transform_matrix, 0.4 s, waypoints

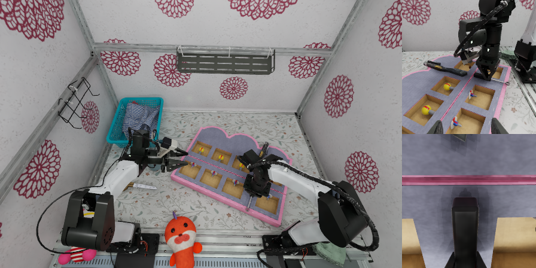R 192 -185 59, -1 0 -100, -42 -91 0, 16. L 260 108 230, 4 -99 -13, -100 -4 1, 44. Camera -147 49 876, 64 0 -77, 1 -100 1
right matrix: 0.908 -0.418 -0.005 0.192 -0.418 -0.908 0.003 -0.185 -0.006 -0.001 -1.000 0.059; gripper: 0.016
left matrix: 0.011 -0.999 0.036 0.260 -0.129 -0.037 -0.991 0.108 0.992 0.006 -0.129 0.230; gripper: 0.044

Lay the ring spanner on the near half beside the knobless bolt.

right matrix: 0.910 -0.414 -0.001 0.196 -0.414 -0.910 0.012 -0.182 -0.006 -0.011 -1.000 0.056; gripper: 0.000
left matrix: 0.011 -0.999 0.032 0.260 -0.135 -0.033 -0.990 0.109 0.991 0.007 -0.135 0.230; gripper: 0.045
